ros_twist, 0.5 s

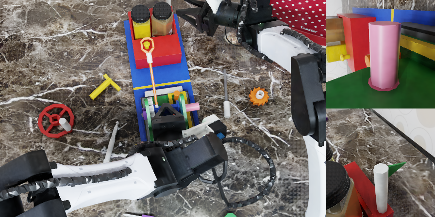R 558 -53 94, 41 87 -28, 90 -44 -2, 43. L 286 -6 79, 86 7 -50, -49 -8 -87, 25. Camera 1 -2 853, 36 1 -93, 0 -100 -1

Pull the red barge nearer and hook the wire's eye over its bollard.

right_twist: {linear: {x: 0.001, y: -0.001, z: 0.001}, angular: {x: 0.00, y: 0.00, z: 0.00}}
right_gripper: {position: 0.043}
left_twist: {linear: {x: 0.000, y: 0.000, z: 0.000}, angular: {x: 0.00, y: 0.00, z: 0.00}}
left_gripper: {position: 0.022}
